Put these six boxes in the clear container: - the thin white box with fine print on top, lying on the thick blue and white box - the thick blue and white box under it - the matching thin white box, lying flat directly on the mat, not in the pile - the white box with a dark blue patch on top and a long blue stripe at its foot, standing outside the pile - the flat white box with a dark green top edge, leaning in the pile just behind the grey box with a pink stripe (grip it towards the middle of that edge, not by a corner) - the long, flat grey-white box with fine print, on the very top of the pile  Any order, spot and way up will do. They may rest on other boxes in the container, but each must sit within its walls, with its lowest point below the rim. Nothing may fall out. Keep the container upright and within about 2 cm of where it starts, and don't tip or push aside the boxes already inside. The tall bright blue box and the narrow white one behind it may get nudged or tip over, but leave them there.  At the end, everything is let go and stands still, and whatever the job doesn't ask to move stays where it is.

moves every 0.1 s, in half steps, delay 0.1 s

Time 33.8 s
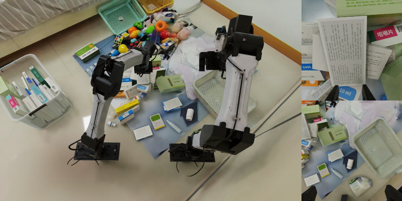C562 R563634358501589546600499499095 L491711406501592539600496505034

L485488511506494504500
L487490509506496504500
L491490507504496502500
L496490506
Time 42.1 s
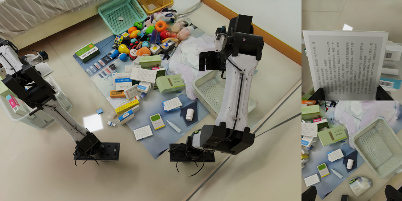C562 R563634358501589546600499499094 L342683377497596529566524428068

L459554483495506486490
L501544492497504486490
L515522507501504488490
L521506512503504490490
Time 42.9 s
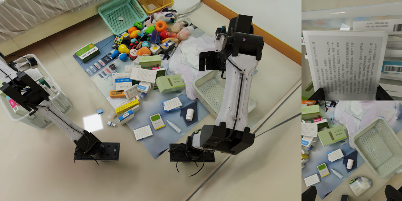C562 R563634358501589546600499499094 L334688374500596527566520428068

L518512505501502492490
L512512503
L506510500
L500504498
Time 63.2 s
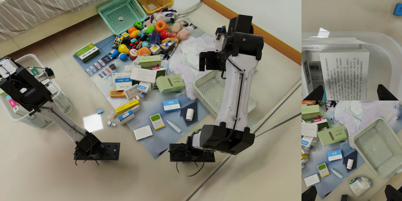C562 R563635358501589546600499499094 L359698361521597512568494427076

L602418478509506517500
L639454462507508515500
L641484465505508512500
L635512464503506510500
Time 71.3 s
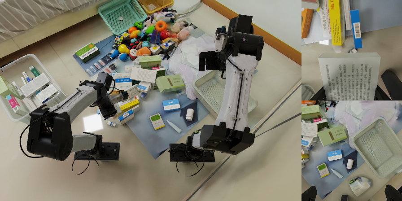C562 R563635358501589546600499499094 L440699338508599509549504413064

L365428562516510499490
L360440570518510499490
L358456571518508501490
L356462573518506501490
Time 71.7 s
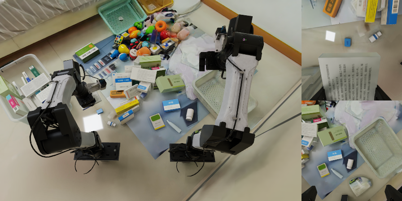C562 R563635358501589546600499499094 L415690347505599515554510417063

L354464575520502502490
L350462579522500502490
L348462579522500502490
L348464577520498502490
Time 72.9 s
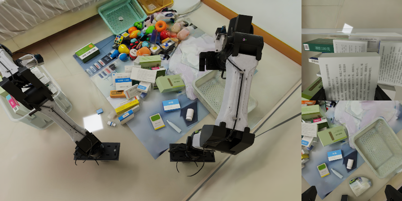C562 R563635358501589546600499499094 L338684377496595529567524430063

L485524493501504490490
L498506498505504492490
L502490504506504496490
L502486506508504499490
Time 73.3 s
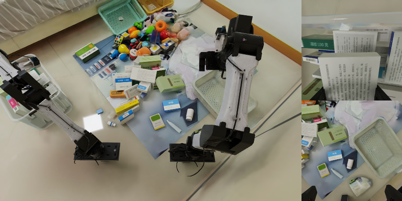C562 R563635358501589546600499499094 L336689375500596526568520429063

L500486506508504499490
L500488506508504499490
L500488506506504498490
L498488504
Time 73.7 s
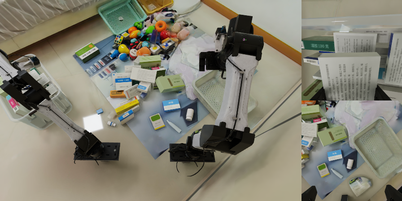C562 R563635358501589546600499499094 L337688376501596528567521429063

L498492502
L502506498
L502512496
L502512498
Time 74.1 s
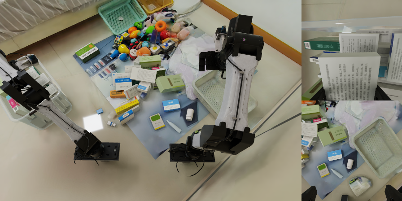C562 R563635358501589546600499499094 L336686376500595530566523429063

L502512498
L500508498
hold
hold
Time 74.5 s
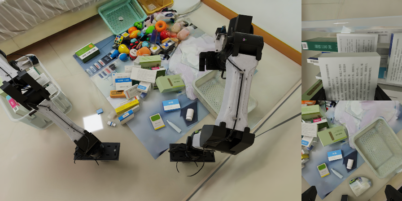C562 R563635358501589546600499499094 L336688376501596530566521428063

hold
L498522500498500498490
L498542502496498496490
L498554500494498494490
L498556500494500494490
L498546502496500496490
L498536502496498498490
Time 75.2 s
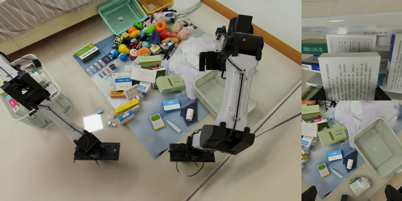C562 R563635358501589546600499499094 L337696375506596526567515428063

L496522502
L496512504
L496506502
L496504502
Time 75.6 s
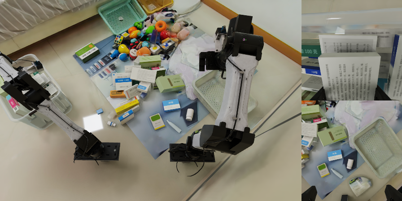C562 R563635358501589546600499499094 L337698375506597525567514428063

L498504502
L498504502
L498504502
hold
L498500500500500502518
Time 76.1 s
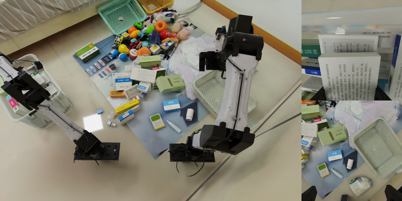C562 R563635358501589546600499499094 L337699376506596526568515428064

L498500500500500500518
L498500500500500500516
hold
hold
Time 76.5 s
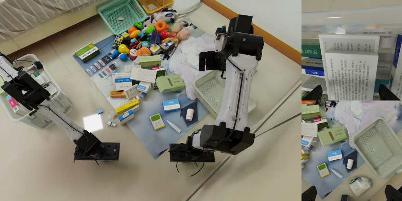C562 R563635358501589546600499499094 L337699376506596526568515428080

hold
L500496500
L500496500
L498478500502500504500
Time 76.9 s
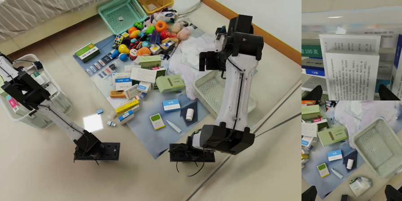C562 R563635358501589546600499499094 L336699376506596526567515428080

L498460502505500508500
L512416505513500517500
L529374508520500524500
L580374506518502525500
L615386515518506527500
L656432512511508519500
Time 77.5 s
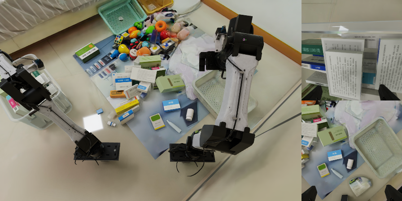C562 R563635358501589546600499499094 L348688373501596528566521428080

L666468511505508512500
L662488500501506510500
L659488494501504510500
L657482492503502510500
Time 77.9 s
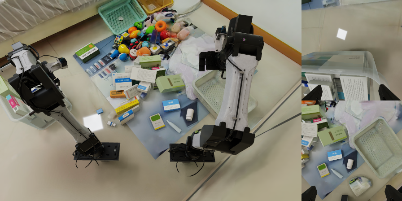C562 R563635358501589546600499499094 L379688373502597524559518421080

L657478494505500510500
L657482492505500508500
L659488490504498506500
L659492488502498506500
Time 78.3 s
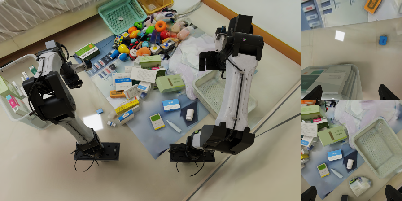C562 R563635358501589546600499499094 L407687371502598521552517416080

L659494488502496506500
L660496486502496504500
L658496482502496504500
L656498480502496504500
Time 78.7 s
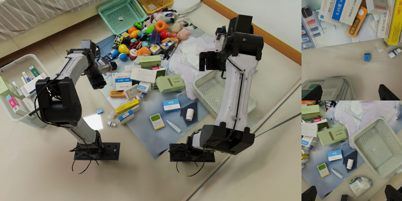C562 R563635358501589546600499499094 L437688371501598519545517412080

L656502480500498502500
L656514486500498502500
L657524496500500502500
L657536498500502502500
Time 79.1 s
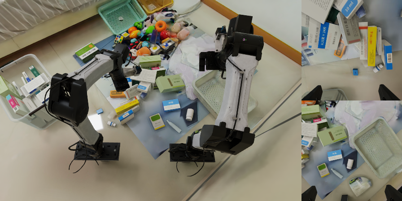C562 R563635358501589546600499499094 L465690368501599517538515409080

L657544498500504500500
L652554500500504500500
L650562499502506500500
L648572501502506500500
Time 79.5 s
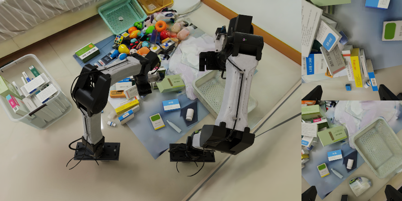C562 R563635358501589546600499499094 L492700366500599512530511405080

L644576499502508500500
L641582499500508502500
L635584496498510502500
L630590500500508500500
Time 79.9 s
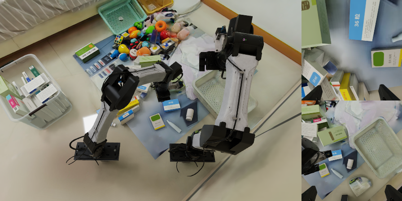C562 R563635358501589546600499499094 L517716366500599510523510403080

L622596501
L580586502500502500500
L540576505
L504540500
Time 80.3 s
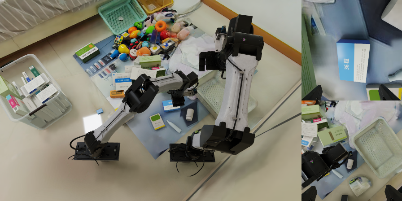C562 R563635358501589546600499499094 L533732365500600510518509402080

L503512508
L505494510
L505492512
L503494510
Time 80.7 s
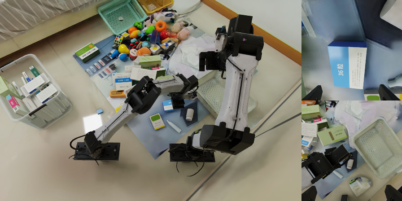C562 R563635358501589546600499499094 L533734365499600509519509402080

L503494508
L503494508
L501494508
L502496506
L502496504
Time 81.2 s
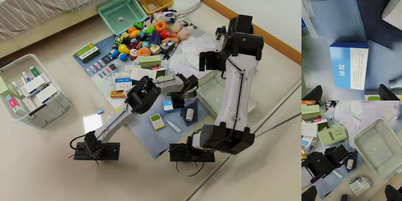C562 R563635358501589546600499499094 L533734366500600510519509402080

L502496502
L502496500
L502496500
L502496500
L502496500
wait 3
L504516506502502498508
L507534513504502498508
L503556514502502498505
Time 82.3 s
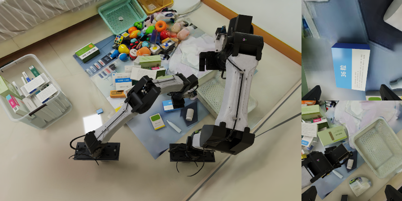C562 R563635358501589546600499499094 L534734367502599511520510403087

L495576512
L487580507
L486572505498502506500
L486560501496502506500
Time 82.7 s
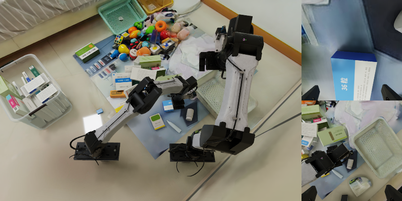C562 R563635358501589546600499499094 L534742368502599512521511403088

L488554499496502506500
L490540499
L488532499
L490524499
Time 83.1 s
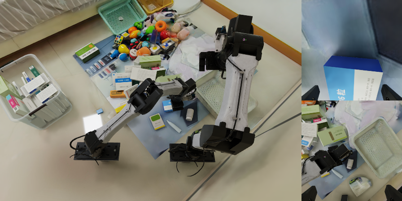C562 R563635358501589546600499499094 L534746368501599511521510403088

L490522499
L490522497
L488524497
L488522495
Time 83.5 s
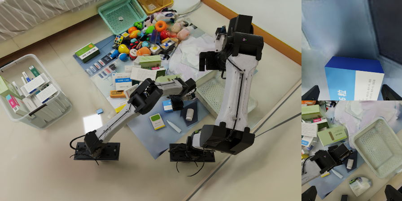C562 R563635358501589546600499499094 L534747369501599511521510403088

L492516497
L496506498
hold
hold
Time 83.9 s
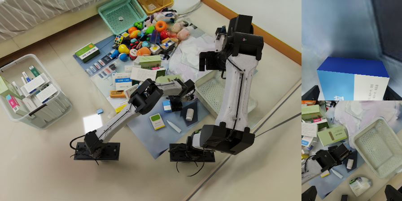C562 R563635358501589546600499499094 L532749369500600510520510402088

hold
hold
L500500498500500500460
L500500498500500500460
L500500498500500500460
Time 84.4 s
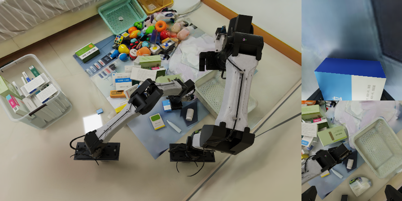C562 R563635358501589546600499499094 L533749369500599510519510402069

L500500498500500500460
L500500498500500500460
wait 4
L494482494498500502490
L489464489498500504490
L492418479496496506490
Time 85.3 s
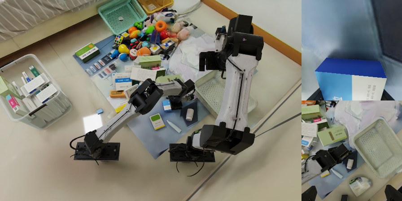C562 R563635358501589546600499499094 L532749368499600510519510402069

L500370472498492504490
L496332478502486494490
L491308481511482485490
L442330492513480483490
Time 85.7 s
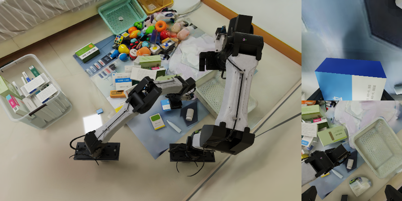C562 R563635358501589546600499499094 L529733364497600508523509403069

L403366505513478483490
L367406510509476487490
L348426522507474488490
L348428524507476488490
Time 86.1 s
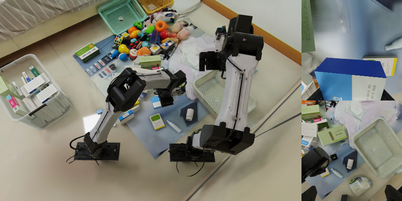C562 R563635358501589546600499499094 L506718360498600509534510407069

L352424519509480489490
L358424515509484489490
L355426511507486490490
L353432509507488490490
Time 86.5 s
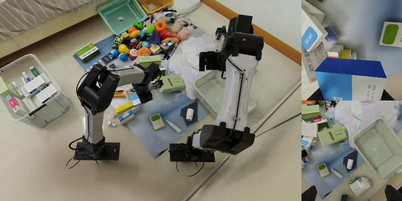C562 R563635358501589546600499499094 L479709361498599510548510413069

L349434505505488492490
L350438501503496492490
L350438499500502494490
L350442495500508494490
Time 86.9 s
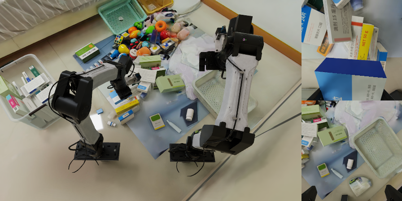C562 R563635358501589546600499499094 L452701362500599513558510419069

L350444491498510496490
L352446489498510494490
L354444491498510494490
L354436499502510494490
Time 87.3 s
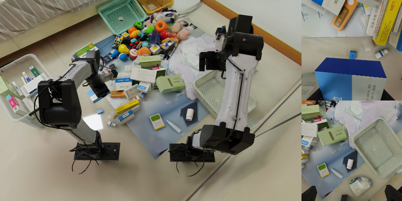C562 R563635358501589546600499499094 L425695360501600510562507422069

L355432507506510494490
L353440507504508494490
L353454503501508492490
L351466503499506492490
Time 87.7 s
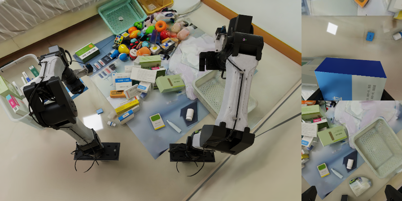C562 R563635358501589546600499499094 L397687362500599514566510425069

L351470505501504492490
L353484511503504492490
L357498513505504492490
L387508513504502494490
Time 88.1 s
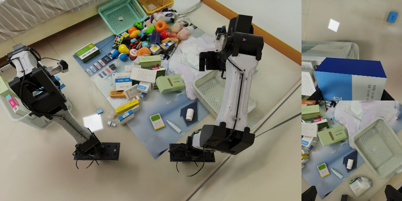C562 R563635358501589546600499499094 L369685363500599514569511428069

L415512512504498494490
L463502509504500494490
L489492511504502494490
L505486510504504496490
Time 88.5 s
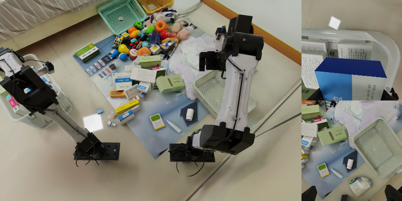C562 R563635358501589546600499499094 L357688363500599514571510430069

L505486510504504496490
L505488510504504496490
L505488510504502496490
L505490508
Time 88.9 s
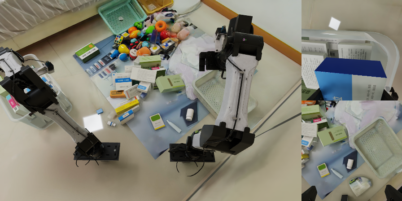C562 R563635358501589546600499499094 L357687364500599515570511430069

L506496504
L506500502
hold
hold
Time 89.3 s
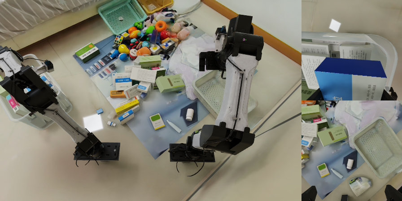C562 R563635358501589546600499499094 L358686364502599516570510430069

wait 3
L492520505504500504490
L485540511506500506490
L489552507
L494554504
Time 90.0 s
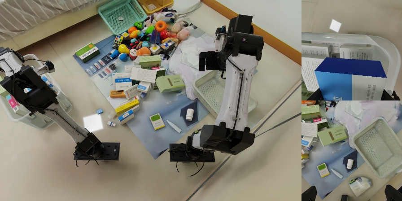C562 R563635358501589546600499499094 L358690365501599517570511429069

L498548500500500500490
L502544496498500498490
L502532496
L504524494
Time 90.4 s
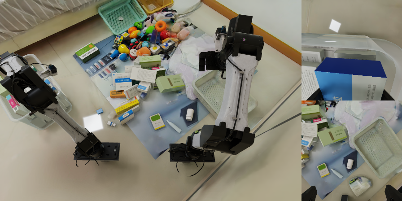C562 R563635358501589546600499499094 L358696364502599516570510429069

L502514496
L502510496
L502510496
L502510496
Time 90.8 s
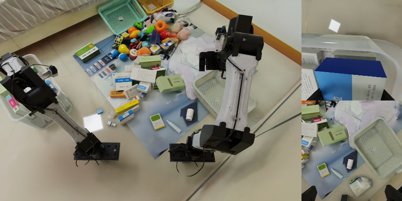C562 R563635358501589546600499499094 L358697364502599516570510429069

L502508496
hold
hold
hold
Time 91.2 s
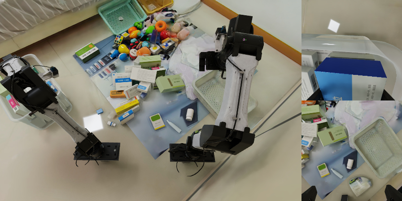C562 R563635358501589546600499499094 L358698364503599516570509429069

hold
hold
hold
L500498500500500500517
L500496500500500500517
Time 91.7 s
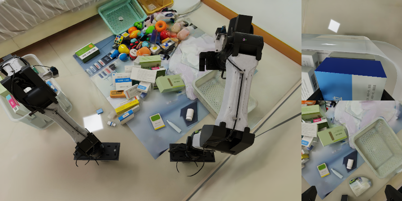C562 R563635358501589546600499499094 L358698364502599516570510429070

L500498500500500500515
hold
hold
hold
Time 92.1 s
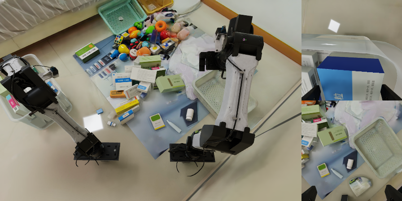C562 R563635358501589546600499499094 L358698364502599516570510429085

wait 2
L507480492496500498500
L515464485492500493500
L517418481495502490500
L515376481497504490500
L508346481530518478500
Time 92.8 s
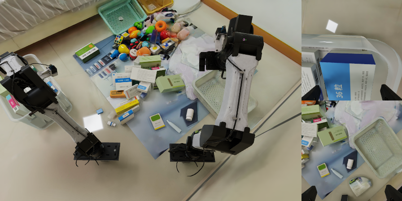C562 R563635358501589546600499499094 L359689364505599515569507428085

L502334474559530466500
L473372456554518474500
L449402454539504491500
L475454480518502495500
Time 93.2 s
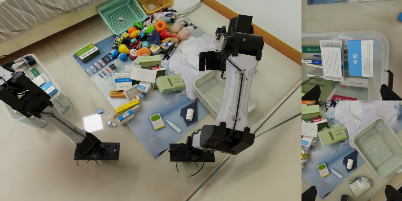C562 R563635358501589546600499499094 L349667357510591539567522430085

L502490502507506492500
L515514507501506488500
L512516507499504490500
L508510507500502494500
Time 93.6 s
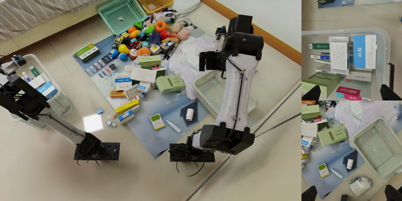C562 R563635358501589546600499499094 L349665357512590542567524429085

L506506506
L502506504
L502506502
hold
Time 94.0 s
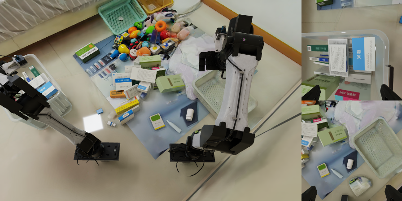C562 R563635358501589546600499499094 L350666358514590542566522429085

hold
hold
hold
hold
